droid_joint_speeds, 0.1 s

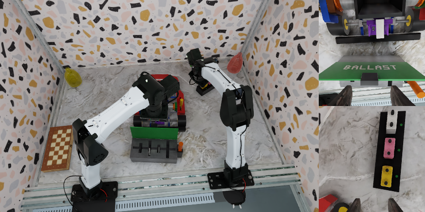R joints 13 122 106 -53 22 65, 497 -249 116, 43 -28 -86, -78 -59 -20, 36. L joints -53 111 116 -91 -6 -46, 229 16 210, 13 -1 -99, -14 -99 -1, 49. Camera -157 17 910, 54 -3 -84, -8 -100 -2

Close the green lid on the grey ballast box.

[0.01, 0.16, 0.21, -0.15, 0.14, 0.02, 0.61, 0.00, 0.00, 0.00, 0.00, 0.00, 0.00, 0.46]
